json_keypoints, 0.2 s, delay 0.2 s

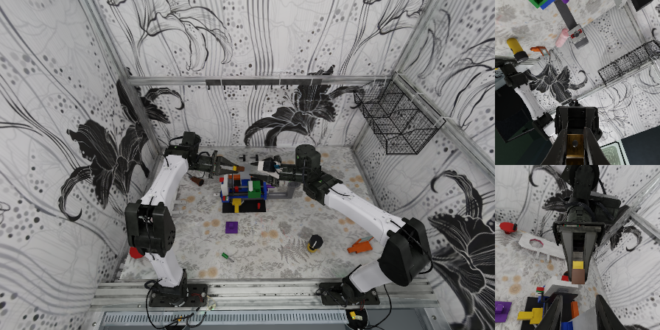R 323 33 329, 26 95 -17, 85 -14 51, 35. L 352 104 297, 1 -96 -29, 85 -14 50, 15. Camera -129 58 895, 64 0 -77, -1 -100 -1
{"right": {"points": [291.8, -81.0, 350.0, 299.1, 36.9, 315.2, 346.1, 29.3, 343.5]}, "left": {"points": [351.5, 218.7, 331.3, 367.3, 101.2, 305.6, 337.2, 106.3, 288.0]}}

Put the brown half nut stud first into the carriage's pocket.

{"right": {"points": [296.7, -62.3, 343.9, 303.6, 55.9, 310.0, 350.8, 48.1, 337.7]}, "left": {"points": [351.5, 218.7, 331.3, 360.8, 102.3, 301.7, 343.8, 105.2, 291.8]}}
